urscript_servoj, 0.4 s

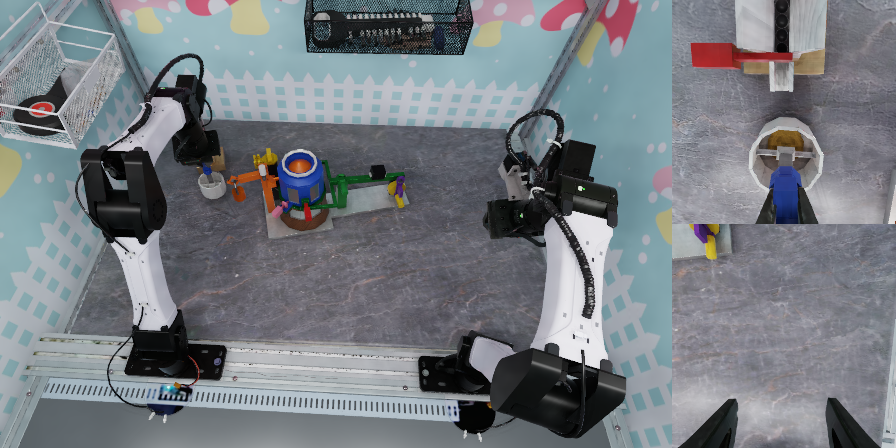R joints -16 62 70 -72 -12 -21, 238 -336 230, 48 7 -87, 14 -99 0, 54. L joints 1 117 105 -63 -5 -15, 456 325 116, 24 9 -97, 29 -96 -2, 12. Camera -198 -32 845, 56 2 -83, 5 -100 1
servoj([-0.2783, 1.0771, 1.2301, -1.2497, -0.2060, -0.3728]) # right
rq_move(107) # right
servoj([0.0120, 2.0492, 1.8332, -1.0962, -0.0864, -0.2688]) # left
rq_move(222) # left

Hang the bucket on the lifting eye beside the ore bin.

rq_move(104) # right
servoj([0.0132, 2.0386, 1.8489, -1.0812, -0.1116, -0.2776]) # left
rq_move(255) # left
